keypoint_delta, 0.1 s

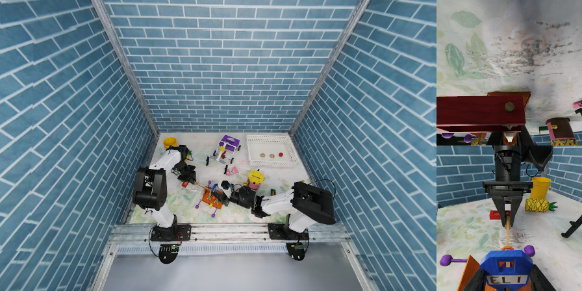R -6 731 317, -88 19 44, 45 0 89, 48. L -136 777 384, 37 91 -18, 45 -1 89, 15. Camera 864, 1 76 65, 100 -1 0

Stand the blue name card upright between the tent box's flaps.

R500500500494500487506500513 L500500500493500487507500513
